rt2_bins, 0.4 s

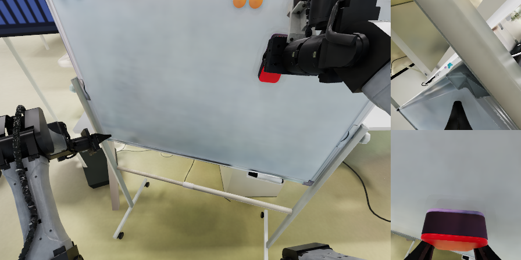R 360 -209 505, 91 -2 -41, -5 -100 -5, 49. L 538 341 92, 68 -68 -29, 67 40 62, 0. Camera -65 0 676, 74 -5 -68, -4 -100 2

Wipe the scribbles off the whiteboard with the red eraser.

0 114 93 120 128 127 127 234 128 128 128 128 128 128 255
